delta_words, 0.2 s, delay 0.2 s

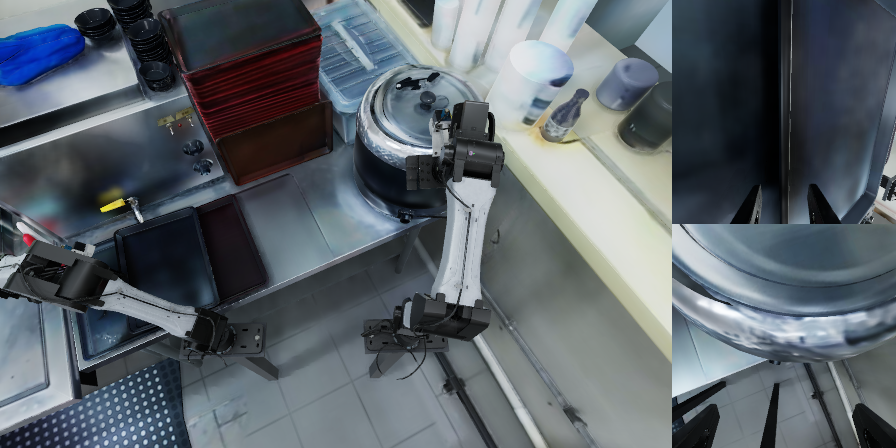R 208 668 468, -2 87 50, 100 0 6, 95. L -567 947 326, 52 77 36, 72 -63 30, 33. Camera 992, 0 89 46, 100 0 0

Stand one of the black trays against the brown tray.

R right 0 L right 8 down 1 away 8 tipaway 1 tipleft 1 close 17
